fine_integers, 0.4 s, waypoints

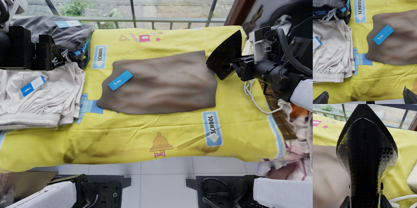R 423 -268 128, 81 29 -52, 33 -94 -1, 35. L 275 268 300, 44 -3 -90, -1 -100 3, 92. Camera 56 14 562, 41 1 -91, 1 -100 -1
42275,-26771,12803,-25545,-4277,-14391,3497,27513,26841,29953,30285,-116,7066,9180

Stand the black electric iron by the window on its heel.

42777,-26510,15016,-25547,-4285,-14387,0,27513,26840,29957,30284,-117,7069,9180
